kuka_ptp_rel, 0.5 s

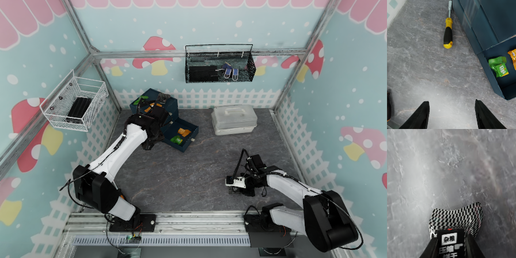R joints 15 67 24 -38 -26 -70, 151 -190 16, 2 46 -89, 100 -6 0, 30. L joints -24 88 85 -72 -23 -54, 318 237 208, 37 27 -89, 56 -83 -1, 58. Camera -136 30 859, 63 0 -78, 0 -100 0

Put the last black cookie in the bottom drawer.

R: PTP_REL {A1 -3.58, A2 -5.61, A3 7.17, A4 -14.28, A5 -0.91, A6 -3.79}
R: GRIP(0.0)
L: GRIP(58.1)
